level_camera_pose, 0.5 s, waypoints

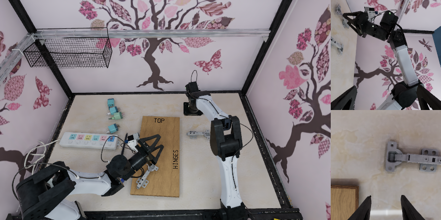R 140 816 650, -1 92 39, 100 2 -1, 45. L -31 671 375, 74 -12 66, -13 -99 -4, 90. Camera 883, -1 77 63, 100 1 0
R535704412499592539600502499045 L492668344574488566487401496090

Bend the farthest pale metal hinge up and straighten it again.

R536704417502589545600500495046 L492668344574488566488401496090
